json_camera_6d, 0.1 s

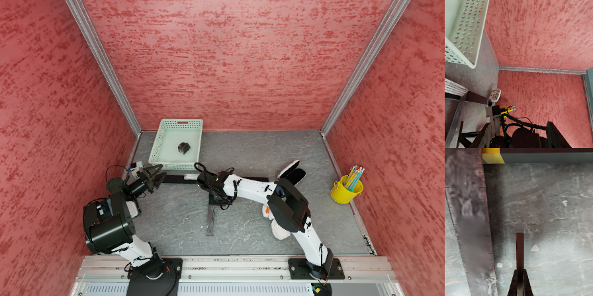R -7 248 914, 0 47 88, 100 2 -1, 6. L -256 97 838, 72 -54 44, -1 -64 -77, 54. Camera 899, 0 -63 -78
{"right": {"position": [-0.007, 0.248, 0.914], "rotation": [0.023, -0.882, 0.471, 1.000, 0.020, -0.011], "gripper": 0.006}, "left": {"position": [-0.256, 0.097, 0.838], "rotation": [-0.695, -0.548, 0.465, -0.010, -0.639, -0.769], "gripper": 0.054}}

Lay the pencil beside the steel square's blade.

{"right": {"position": [-0.005, 0.244, 0.912], "rotation": [0.021, -0.890, 0.456, 1.000, 0.014, -0.020], "gripper": 0.000}, "left": {"position": [-0.256, 0.098, 0.838], "rotation": [-0.695, -0.547, 0.467, -0.011, -0.640, -0.768], "gripper": 0.055}}
